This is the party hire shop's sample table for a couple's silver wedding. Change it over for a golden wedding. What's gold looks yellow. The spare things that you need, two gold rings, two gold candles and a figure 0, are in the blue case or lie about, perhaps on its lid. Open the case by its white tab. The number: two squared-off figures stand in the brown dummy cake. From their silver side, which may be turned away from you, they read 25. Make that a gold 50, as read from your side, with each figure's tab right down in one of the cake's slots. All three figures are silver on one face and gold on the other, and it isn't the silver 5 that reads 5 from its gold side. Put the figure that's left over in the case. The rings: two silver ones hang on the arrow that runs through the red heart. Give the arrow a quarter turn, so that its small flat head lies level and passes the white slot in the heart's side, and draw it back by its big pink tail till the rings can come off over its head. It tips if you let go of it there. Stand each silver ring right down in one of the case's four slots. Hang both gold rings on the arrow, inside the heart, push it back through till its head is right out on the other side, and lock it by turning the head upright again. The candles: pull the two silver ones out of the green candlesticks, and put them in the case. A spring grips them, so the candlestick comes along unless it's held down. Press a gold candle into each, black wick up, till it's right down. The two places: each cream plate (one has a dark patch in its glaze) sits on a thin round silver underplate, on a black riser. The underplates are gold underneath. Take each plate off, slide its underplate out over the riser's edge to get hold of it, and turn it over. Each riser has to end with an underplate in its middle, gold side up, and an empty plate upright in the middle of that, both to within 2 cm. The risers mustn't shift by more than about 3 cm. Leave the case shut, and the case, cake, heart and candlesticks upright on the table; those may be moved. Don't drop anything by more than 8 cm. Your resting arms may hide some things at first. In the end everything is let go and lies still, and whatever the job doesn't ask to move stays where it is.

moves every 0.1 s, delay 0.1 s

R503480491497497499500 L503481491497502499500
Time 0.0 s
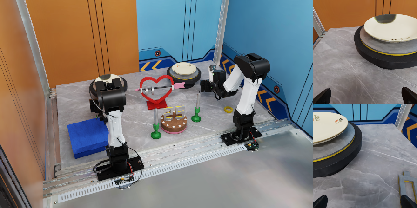C537 R575712580488539591599495515095 L426706532466534588594508533094

R506460482495495498500 L506462483495503498500
R507442475493492498500 L508444476494504497500
R507439472491490497500 L510441475491505497500
R504460464484488494500 L516462469483507495500
R501480455478487491500 L521482464477508493500
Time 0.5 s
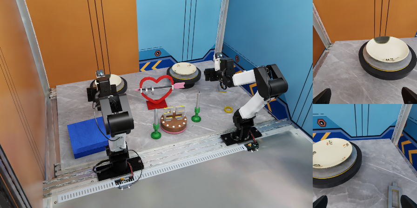C537 R578685573482535592598497521095 L427679525468531590595507531094

R496496449477487491500 L525496460476508492500
R494499448478487491500 L528501460478508493500
R494501451481489492500 L528503463481507493500
R491498451483488493500 L530501463483507494500
R491495451485489494500 L531497464484508494500
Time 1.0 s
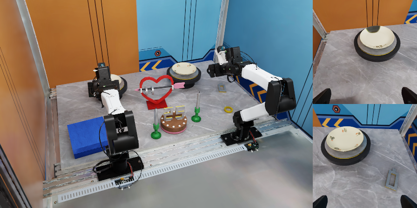C537 R576678557474554580594496534095 L436674513477550583597506522094

R492492451487489495500 L531493463486507495500
R493489451488490495500 L530491462487506495500
R494489451488490496500 L530493461487505495500
R495489454488492496500 L526494463487504495500
R499494466490496497500 L517497471489501496500
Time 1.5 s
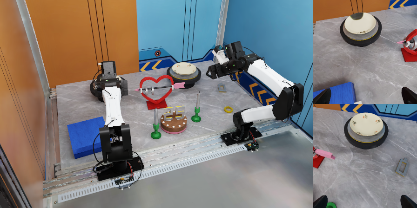C537 R571672540464564568587497549095 L448668501490561578599504510094

R502496471492498497500 L512498474490500497500
R504497475493499497500 L510498476492499497500
R503494477494499497500 L510496478493499497500
R503491480496499498500 L508495481495499498500
R503492484497500498500 L505494484496499498500
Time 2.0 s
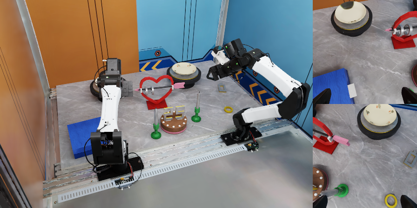C537 R569669529461570560583499555095 L454667494495568573600502506094

R504495487497501498500 L504495486497498499500
R504495489497501499500 L503494487497498499500
R504495491 L504494488497499499500
R503494491498501499500 L502494489498498499500
R502494491498500499500 L502495490498498499500
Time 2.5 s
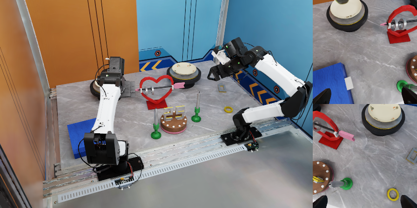C537 R569668525461572557583500556095 L456665490496570571600501505094

R503494495 L501496492
R503496497 L499496494
R503497499 L497496496
R503497499 L498497497
R502496500 L498496498
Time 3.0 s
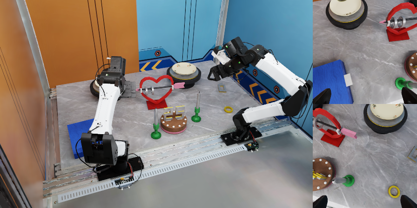C537 R569668524461574555582501557095 L457666489496572570600501505094

R502496500 L498496498
R502496500 L498496498
R502496500 L498496498
R502496500 L499496498
R502496500 L499496498
R502496500 L499496498
R502497500 L498496498
L498496498
L498497498
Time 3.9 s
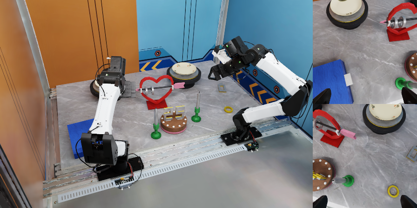C537 R570667524461573556583501556095 L457665489496572570600501505094

L499497498
L499497498
L499497499
L499497499
L499497499
L499497499
L499497499
L499497499
L499497499
L499497499
L499497499
L494513500495484491500
L490529502490469482500
L487544503486455477500
L485554502484448475500
L483554501486443477488
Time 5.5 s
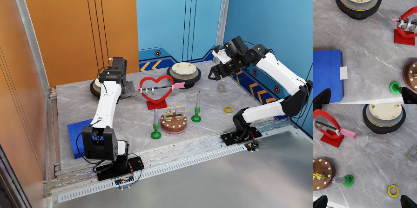C537 R570667524461573556583501556095 L454676490489581558591485538094

L482551500490440479488
L482548501493438483486
L482547502495437486492
L481547503498436491491
L480548503499436494495
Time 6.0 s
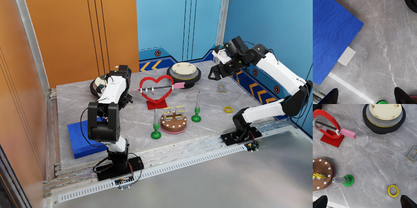C537 R570667524461573556583501556095 L450697491476593529539482590073

L481542501501440499500
L481537501502445502500
L484527499502457503500
L486520496502467504500
L489511493501479503500
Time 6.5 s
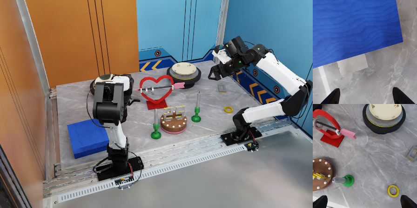C537 R570667524461573556583501556095 L447711494466593513481480596070

L491507491499487503500
L493505489497493503500
L493505488495496503500
L494505488495497503500
L494505487494498503500
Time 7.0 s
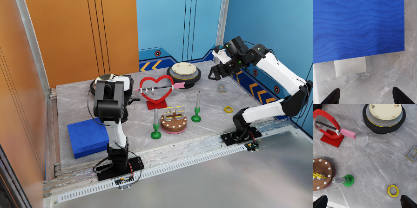C537 R570667524461573556583501556095 L446711495465593514473476593070

L494505487494498503500
L494505487494498503500
L494505487494498503500
L494505487494498503500
L494505487493499503500
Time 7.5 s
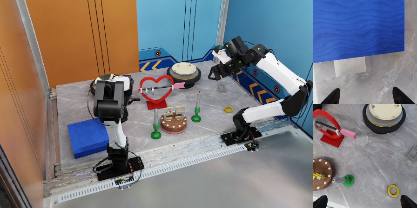C537 R570667524461573556583501556095 L446711495465593514472476593070

L494505487493499503500
L494505487494499503500
L494505487494499503500
L494504487494499503500
L494504487494499503500
L494504487494499503500
L494504487494499503500
L494504487494499503500
L494504487494499503500
L495504487494499503500
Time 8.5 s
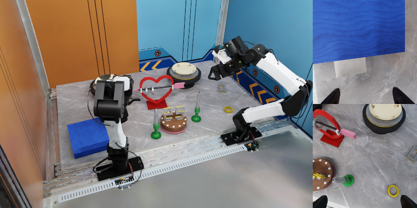C537 R570667524461573556583501556095 L446712494464592513472476593070

L496503489495499502500
L498502493496499501500
L498501495
L499501496
L499500496
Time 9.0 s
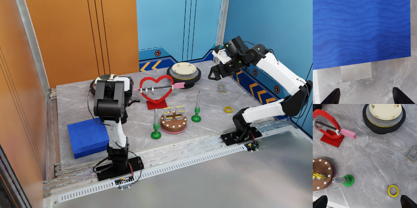C537 R570667524461573556583501556095 L445712492463592509472479594070

L499500497
L499500497
L498504495493497498500
L497507493487494496500
L497510493484493495500
L500509495486493494500
L503506495491495494500
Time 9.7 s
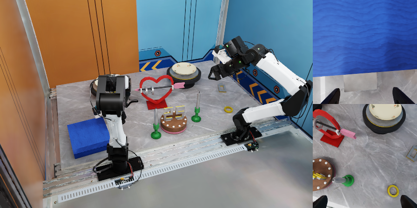C537 R570667524461573556583501556095 L442716491463593494466492594070

L503505495495497495494
L503504496497499496494
L502506497498499497500
L502508497498500497500
L501510497499500497500
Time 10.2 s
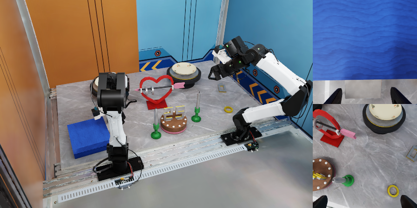C537 R570667524461573556583501556095 L442718490465593490463496593065

L502509497499500497500
L502507499499501497500
L504504500499501497500
L504503500499501497500
L504503499498501497500
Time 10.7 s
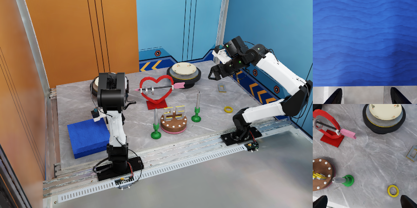C537 R570667524461573556583501556095 L441719490465593490462496592065

L504503498498501497500
L504503498498501497500
L504502499499501497500
L504503499499501497500
L504502499499501497500
L504502498498501497500
L504502498498501497500
L504502498498501497500
L504502498498501497500
L504502498498501497500
L504502498498501497500
L503502498498501497500
L502501498
hold
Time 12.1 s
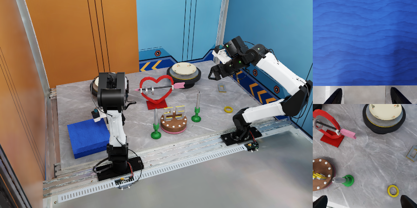C537 R570667524461573556583501556095 L442720489467594489462498593065

hold
hold
L501500499500500500495
L500500499500500500495
L500500499500500500494
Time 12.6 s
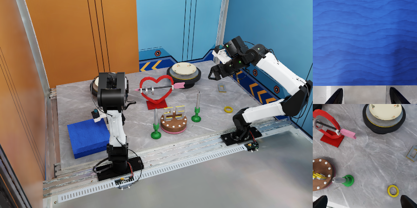C537 R570667524461573556583501556095 L442720489468594489463498593060

L500500499500500500494
L500500499500500500494
L500500499500500500494
L500500499500500500494
L500500499500500500494
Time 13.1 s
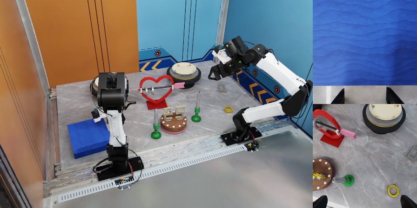C537 R570667524461573556583501556095 L442720489468594489463498593049

L500500499500500500494
L500499499500500500494
L500499500500500500494
L500499500500500500495
L500499500500500500495
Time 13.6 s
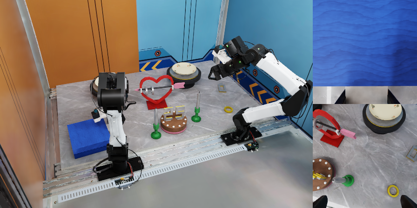C537 R570667524461573556583501556095 L442720489468594489463498593044

L496482497499500503507
L493464495497500505500
L487448492496500509500
L482438490495500512500
L475437487496500515500
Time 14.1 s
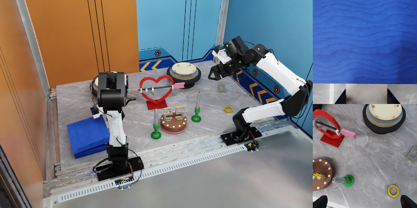C537 R570667524461573556583501556095 L441711488465593485463501593044

L470439485495500516500
L464441482495500517500
L460442480495501518500
L455444478495502519500
L451446476495502521500
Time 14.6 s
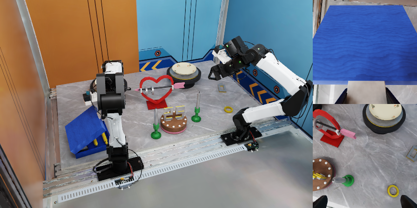C537 R570667524461573556583501556095 L431693485456588482462500592044

L449450475494502521500
L449454475494503521500
L460464481494503518500
L461468482494504516500
L460470484495504514500
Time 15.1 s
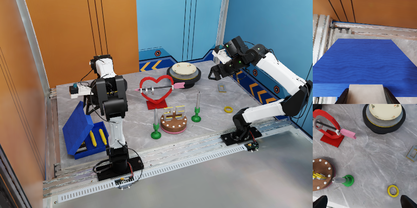C537 R570667524461573556583501556095 L416682478445581479462498593044

L454470482497503513500
L453472482498503512500
L453476484498504511500
L453479486498504510500
L453483487498504509500
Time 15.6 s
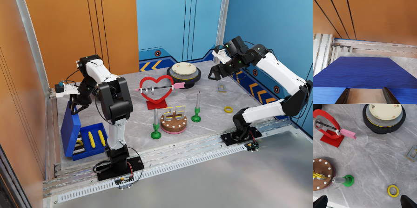C537 R570667524461573556583501556095 L403677471442579479462497593044

L454486488499504509500
L467488494499505508500
L470491496500505507500
L472493496500504506500
L471494495501503506500
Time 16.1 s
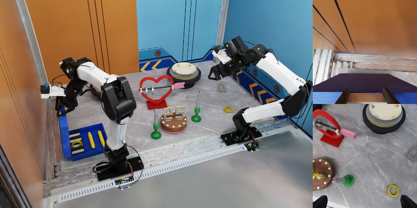C537 R570667524461573556583501556095 L391676466440577478464498593044

L477494498501502506500
L479495499501502506500
L480496500500501505500
L480496499500501506500
L480497500500500506500
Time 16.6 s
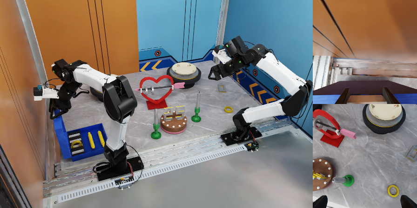C537 R570667524461573556583501556095 L386677464439577479466498594044

L481497500500500506500
L481497500501500505500
L481497500501500505500
L483497500501500505500
L485497502501500505500
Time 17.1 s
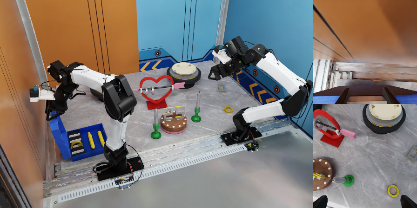C537 R570667524462573556583501556095 L382678463439576479466498594044

L488496502501500505500
L489496503501500505500
L489495503501500505500
L490495503501500505536
L490495503501500505536
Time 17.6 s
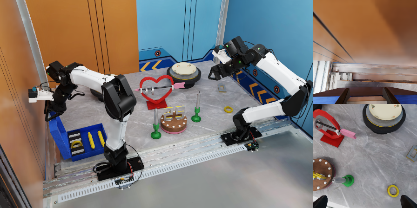C537 R570667524462573556583501556095 L382678462439576479466499594060

L490495504501500505520
L490495504502500505500
L490495504502499505500
L490494505502499505500
L490494505502499506500
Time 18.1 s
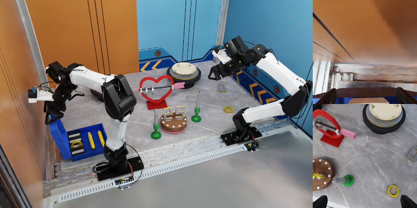C537 R570667524462573556583501556095 L382678462439577479467500594080

L490494505502499506500
L491494505502499506500
L491494505502499506500
L491494505502499506500
L490493505502499506500
L490493505502499506500
L492493505502499505500
L493494504502499505500
L493494504501499504500
L493494504501499504500
L493494503501499504500
L493494503501499505500
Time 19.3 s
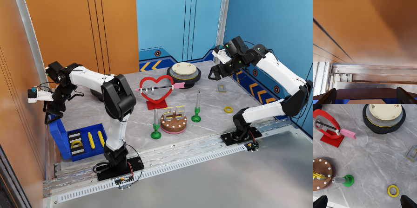C537 R570667524462573556583501556095 L381678462439576479467499594080

L493493503502499505500
L493493503502499505500
L494494503502499505500
L494494503501499504500
L494494503501499504500
L494493503501499504500
L494493503501499504500
L494493503501499504500
L494493503501499504500
L494494503501499504500
L494494503502499504500
L494494503502500504500
L495494503502500503500
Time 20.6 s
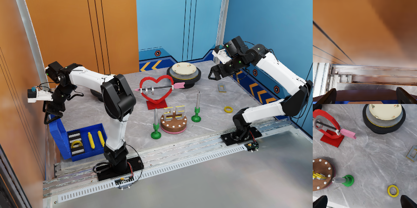C537 R570667524462573556583501556095 L380678462438575479466498594080

L496495503501500503500
L497495502501500503500
L497495502501500503500
L507484505
L519472508
L538472512500508499496
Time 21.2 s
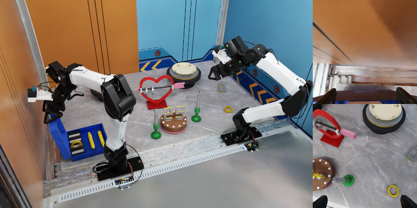C537 R570667524462573556583501556095 L382676464437575480468499595080

L552478510498515496500
L559503505493527491480
L557523504490536487482
L549545504487544482479
L542553509486549480487
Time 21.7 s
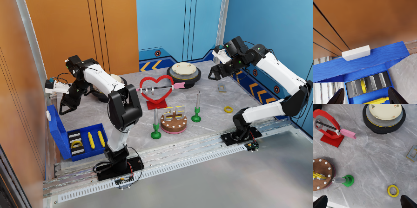C537 R570667524462573556583501556095 L401677468440580494501508600053

L536555514487553480488
L532554518490555481494
L529554519492556482500
L527553520493557482500
L523548520495553484500
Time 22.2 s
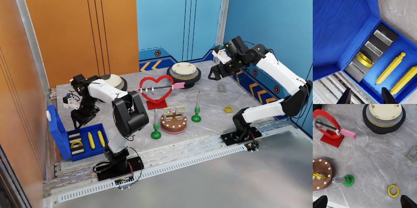C537 R570667524462573556583501556095 L414701469466594505562518577041

L520544519497549486500
L514533517499539489500
L511523515501530492500
L505511514504520496500
L504505511505512498500
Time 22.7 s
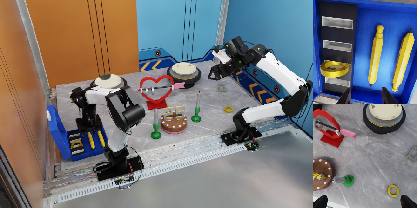C537 R570667524462573556583501556095 L419715473484598508590512541041

L503502508505507498500
L503501507504504498500
L503501506504502498500
L504501505504501498500
L504501505504501498500
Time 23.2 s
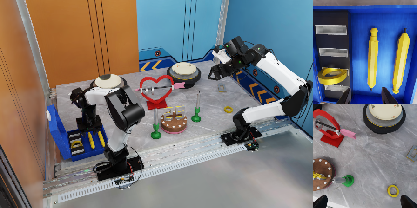C537 R570667524462573556583501556095 L419715474484598510592511537041

L504501505503501498500
L504501505503501498500
L504501505503501498500
L504501505503501498500
L504501505503501498500
L503501504503501498500
L502500503503501498500
L502500502
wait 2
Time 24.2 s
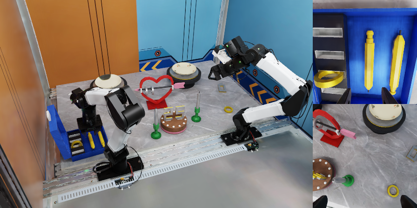C537 R570667524462573556583501556095 L419715475486598512593509536041

hold
hold
L500507500498500498500
L500514500496500496500
L500522500494500493500
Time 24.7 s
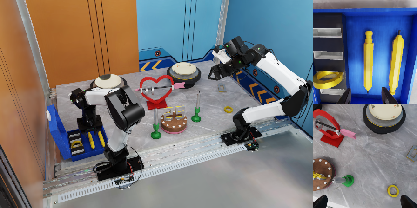C537 R570667524462573556583501556095 L420717475487599512593508536041

L501526499492500492500
L500525500493500492500
L500523500493500493500
L499517501495500495500
L499512500496500496500
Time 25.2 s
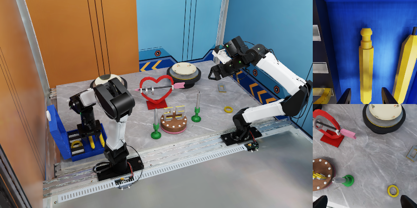C537 R570667524462573556583501556095 L420727475498600501593501536041

L499506500
L500502500
hold
hold
hold
L500500500499500499460
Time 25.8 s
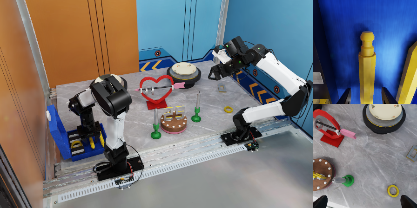C537 R570667524462573556583501556095 L420728475499600500593501536041

L500500500499500499460
L500500500500500500483
L500499500500500500486
L500499500500500500486
L500499500500500500486
L500485500
L500471500
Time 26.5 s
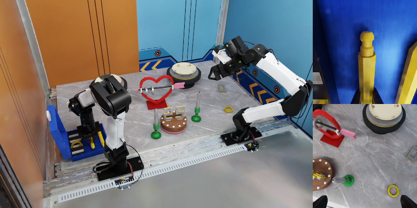C537 R570667524462573556583501556095 L420728475500600500593500536015

L510460508500507500490
L521455515501514500490
L541467524499525499490
L554478529498532498490
L559493532497536498490
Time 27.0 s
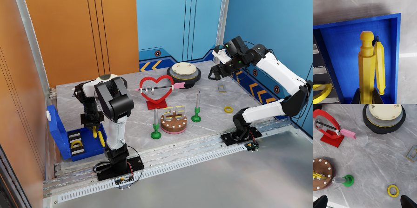C537 R570667524462573556583501556095 L429716484498600502599501512015

L556500535499536499490
L553507538499535499490
L552509542501536499490
L538508537503527500490
L526506530504519500490
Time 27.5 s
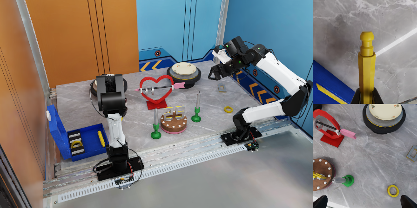C537 R570667524462573556583501556095 L453719498501600499592499461015

L511509518503509500490
L504513512503505500490
L501518508502503500490
L501523504
L501522502
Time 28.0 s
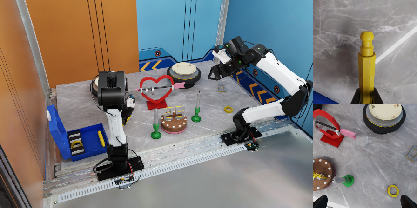C537 R570667524462573556583501556095 L456724502501600501589500454015

L501518502
L501510503
L501505502
L501503501
L501503499
